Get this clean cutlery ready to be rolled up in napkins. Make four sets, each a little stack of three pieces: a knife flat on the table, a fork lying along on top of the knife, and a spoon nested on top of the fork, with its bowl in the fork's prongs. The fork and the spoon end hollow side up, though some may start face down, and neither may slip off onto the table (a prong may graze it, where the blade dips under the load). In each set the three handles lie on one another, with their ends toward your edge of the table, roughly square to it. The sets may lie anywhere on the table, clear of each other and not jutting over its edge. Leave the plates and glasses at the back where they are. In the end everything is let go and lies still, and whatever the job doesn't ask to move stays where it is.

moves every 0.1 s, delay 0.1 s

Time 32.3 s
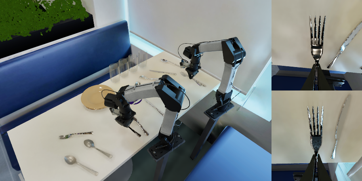C545 R603714495501600497575501566007 L489714390506600496564499577007

R503495524502486500494 L507485520502503504494
R503495526502487500494 L510484521502504504494
R502493522503490500494 L506486516502502504494
R504496519503494500494 L503491513502501504494
R505499516503497501494 L502496511502501503494
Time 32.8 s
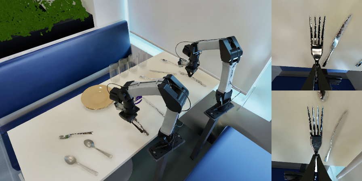C545 R604715499502600496566502576007 L493712396505600496568500573007

R506501516503499501495 L502498509502502503494
R506501515503500501494 L503500508502502502494
R506502514503501501494 L504502507502502502494
R506503512 L504503508501502502494
R507504511 L504503508501503502494
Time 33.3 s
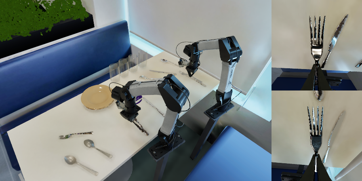C545 R605717501501600497566501575007 L494714398504600496570500571007

R506504508 L502501506
R506503506 L501499504
R505502505 L501498503
R504502505 L501498503
R504502505 L500498503
R504502505 L500498504
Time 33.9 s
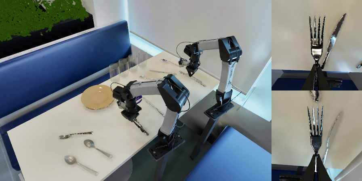C545 R606718502501600497566501575007 L495715399504600496572500570007

R504501504 L500498503
R503500502 L500498502
L500498501
L500498501
L499498500
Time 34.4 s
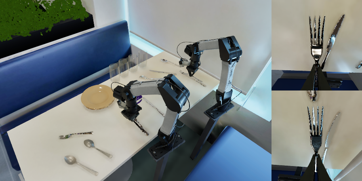C545 R607718503501600498566501575007 L495715399503600497572500570007

hold
hold
hold
R511506503501505500494 L508507506500505500494
R520510505501508500494 L515514510500509500494
R526512504500510499494 L519517511500511499494
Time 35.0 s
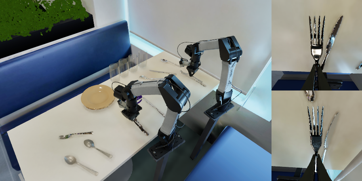C545 R610720504501600499569500573007 L497717401501600498575500566007

R518507503500507499494 L514512507500508499494
R513507501500505500494 L511510505500506499494
R510507500500504500494 L510510504500506499494
R510508499499504500494 L511510502499506499494
R508506499500503500494 L510509502499505499494
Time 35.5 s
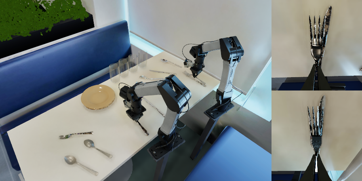C545 R617723505501600499574499567007 L502722403502600497580500560007

R506506499500503500494 L508508502500505499494
R505505498 L505506501500504499494
R503504499 L505507499
R501505498 L505508498
R500505497 L505508497
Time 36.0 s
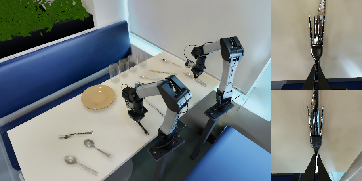C545 R619725505501600500576499565007 L504724404501600497582500557007

R500504497 L504505498
R500502499 L502503500
L502502500
L502501500
L502501500
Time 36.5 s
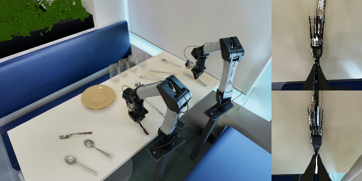C545 R619726505501600499576499565007 L504725403502600497582500557007

L502501501
hold
hold
hold
L501501500500500500539
L501501500500500499539
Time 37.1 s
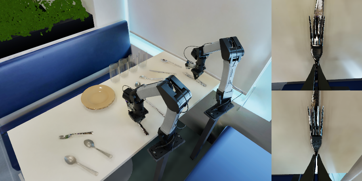C545 R619726505501600499576499565007 L504725403502600497583500556020

L501501500500500499524
hold
hold
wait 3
L500486499
L500471499
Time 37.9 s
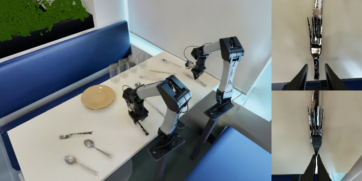C545 R619726505502600499576499565007 L505725403503600496583499556044

L492458499501499502500
L481451502505498506500
L480457500505498506500
L474470491504496505500
L469479484503494504500
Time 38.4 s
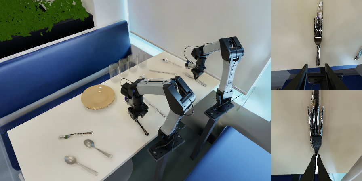C545 R619726505502600499576499565007 L503712400504600496582499557044

L465485478502494504500
L464489477501495503500
R500500500500500501539 L464493475500495502500
R500500500500500501540 L463495474500495502500
R500500500500500500523 L463494474500495502500
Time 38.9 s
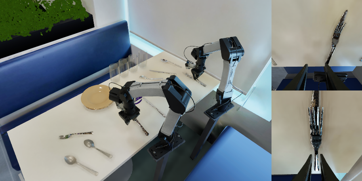C545 R619726505502600499576499565045 L490710390503600498574499567044

L463493474500496502500
R500485500 L463493474500496502500
R500470500 L464494473499495502500
R499470503 L474494481499497502500
R489462515505497502500 L475494481499497502500
